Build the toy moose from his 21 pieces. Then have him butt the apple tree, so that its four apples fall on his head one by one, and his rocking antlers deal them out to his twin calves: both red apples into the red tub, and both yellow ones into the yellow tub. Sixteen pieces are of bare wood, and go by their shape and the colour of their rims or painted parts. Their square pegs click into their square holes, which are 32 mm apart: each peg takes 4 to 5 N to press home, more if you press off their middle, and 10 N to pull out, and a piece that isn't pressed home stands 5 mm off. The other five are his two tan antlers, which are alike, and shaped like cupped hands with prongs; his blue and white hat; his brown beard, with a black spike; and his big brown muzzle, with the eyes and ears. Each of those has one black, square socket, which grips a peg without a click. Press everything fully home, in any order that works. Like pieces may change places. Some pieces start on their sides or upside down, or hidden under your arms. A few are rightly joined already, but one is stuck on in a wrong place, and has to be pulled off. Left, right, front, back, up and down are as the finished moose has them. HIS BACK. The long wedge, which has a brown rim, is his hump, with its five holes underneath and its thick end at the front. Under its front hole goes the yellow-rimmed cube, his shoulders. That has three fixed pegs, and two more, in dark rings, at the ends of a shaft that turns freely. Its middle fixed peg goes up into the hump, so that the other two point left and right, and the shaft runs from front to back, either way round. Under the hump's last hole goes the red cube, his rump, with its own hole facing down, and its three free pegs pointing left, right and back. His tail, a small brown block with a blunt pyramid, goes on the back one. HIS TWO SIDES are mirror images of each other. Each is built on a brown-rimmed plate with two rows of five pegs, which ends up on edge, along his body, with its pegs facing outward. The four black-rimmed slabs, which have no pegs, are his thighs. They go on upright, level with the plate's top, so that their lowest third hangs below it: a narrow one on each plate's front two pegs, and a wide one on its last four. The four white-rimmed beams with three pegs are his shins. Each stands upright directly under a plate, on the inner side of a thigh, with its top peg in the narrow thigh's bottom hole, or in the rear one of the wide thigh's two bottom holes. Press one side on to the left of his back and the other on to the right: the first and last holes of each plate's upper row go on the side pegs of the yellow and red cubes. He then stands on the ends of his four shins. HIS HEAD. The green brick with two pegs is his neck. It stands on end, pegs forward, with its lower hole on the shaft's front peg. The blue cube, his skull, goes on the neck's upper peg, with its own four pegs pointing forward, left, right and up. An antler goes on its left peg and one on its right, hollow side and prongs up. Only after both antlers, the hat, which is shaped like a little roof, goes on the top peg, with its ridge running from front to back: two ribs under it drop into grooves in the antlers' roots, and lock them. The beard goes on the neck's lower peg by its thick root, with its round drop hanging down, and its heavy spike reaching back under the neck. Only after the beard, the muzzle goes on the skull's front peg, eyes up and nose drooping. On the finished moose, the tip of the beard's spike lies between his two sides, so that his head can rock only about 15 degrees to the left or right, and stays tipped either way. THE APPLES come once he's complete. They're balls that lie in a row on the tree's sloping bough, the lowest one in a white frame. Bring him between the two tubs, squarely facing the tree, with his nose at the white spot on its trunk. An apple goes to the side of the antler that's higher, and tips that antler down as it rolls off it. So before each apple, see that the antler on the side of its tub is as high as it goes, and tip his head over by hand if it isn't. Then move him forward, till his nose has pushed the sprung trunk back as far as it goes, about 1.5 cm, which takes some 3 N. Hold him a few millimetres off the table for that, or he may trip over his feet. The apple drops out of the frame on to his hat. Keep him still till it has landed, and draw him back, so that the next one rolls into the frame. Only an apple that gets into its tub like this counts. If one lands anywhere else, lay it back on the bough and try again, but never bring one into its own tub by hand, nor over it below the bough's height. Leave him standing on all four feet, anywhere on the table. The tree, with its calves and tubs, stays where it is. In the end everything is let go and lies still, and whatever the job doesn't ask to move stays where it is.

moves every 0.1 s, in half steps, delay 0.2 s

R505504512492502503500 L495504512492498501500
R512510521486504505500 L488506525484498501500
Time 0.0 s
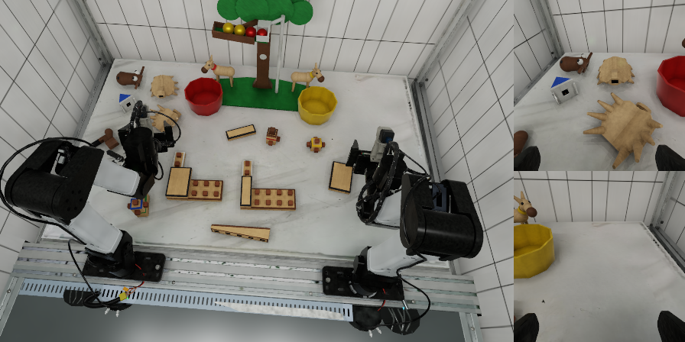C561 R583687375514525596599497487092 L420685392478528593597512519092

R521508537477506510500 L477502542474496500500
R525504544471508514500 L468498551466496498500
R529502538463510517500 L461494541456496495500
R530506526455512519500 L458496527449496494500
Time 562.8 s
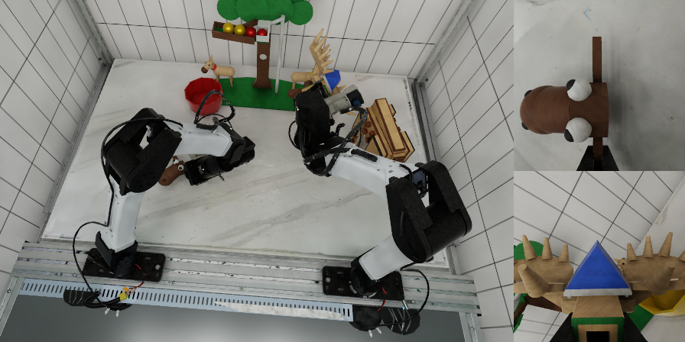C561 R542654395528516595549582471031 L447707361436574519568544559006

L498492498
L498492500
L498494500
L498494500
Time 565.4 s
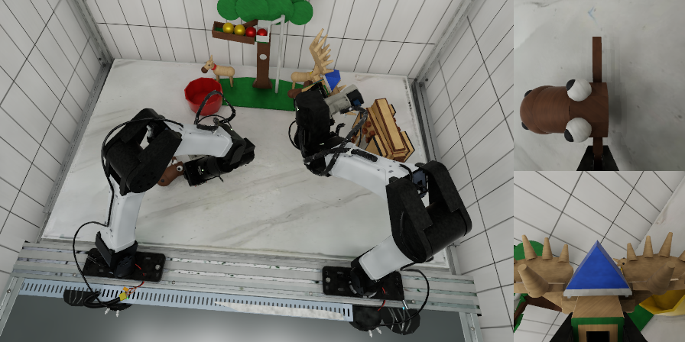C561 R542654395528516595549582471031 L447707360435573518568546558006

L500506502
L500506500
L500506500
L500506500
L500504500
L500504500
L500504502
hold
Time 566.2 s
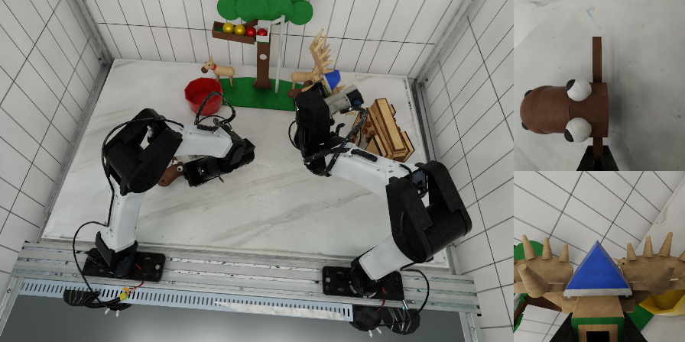C561 R542654395528516595549582471031 L447708360435574519568545558006

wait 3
L500502500500500500523
L500502500500500500523
L500502500500500500517
hold
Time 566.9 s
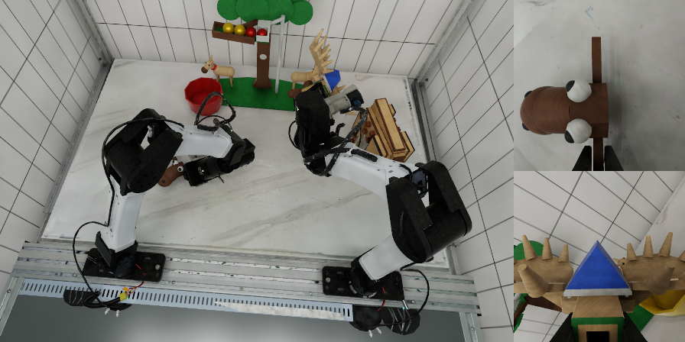C561 R542654395528516595549582471031 L447708360435573519568545558028

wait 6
L514482495
L529466490
L541446485496500498500
L545434483490500497500
L513446481471506488514
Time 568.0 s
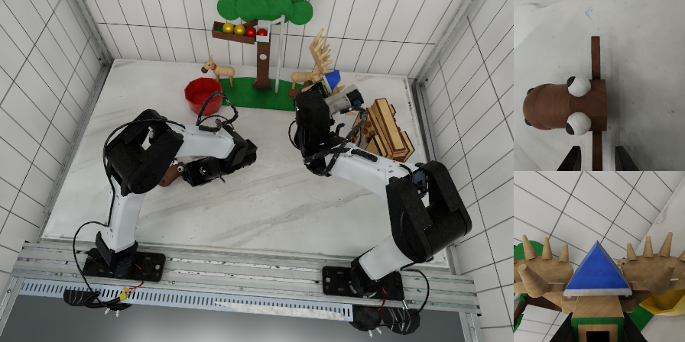C561 R542654395528516595549582471031 L452704360436574522569544557028

L480462479455510481514
L458470479442524468522
L453468483439534456515
L465472487444546446515
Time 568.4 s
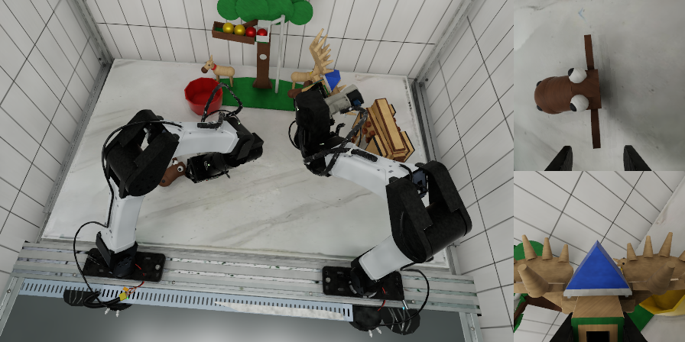C561 R542654395528516595549582471031 L450700359440579512573549547049

L481478491449558438508
L492486495461568433500
L498490500471574430500
L504492506487580429500
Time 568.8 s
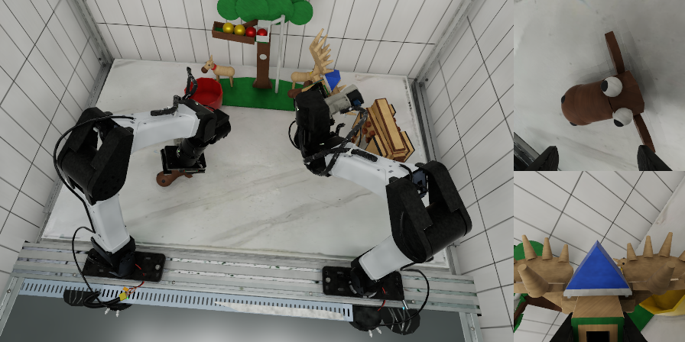C561 R542654395528516595549582471031 L441697356461592498590539520063

L511494513499586428500
L514496521513590431500
L516494529525594434500
L517490535540596441500
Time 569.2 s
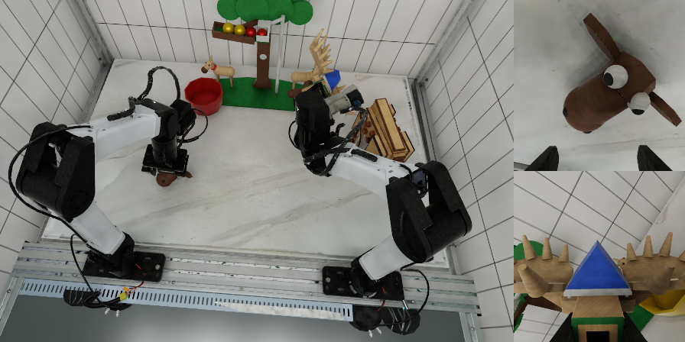C561 R542654395528516595549582471031 L436699354491600497598508483063

L519486541552598444500
L521480543559590454500
L521474547561584461500
L525468546558570470500
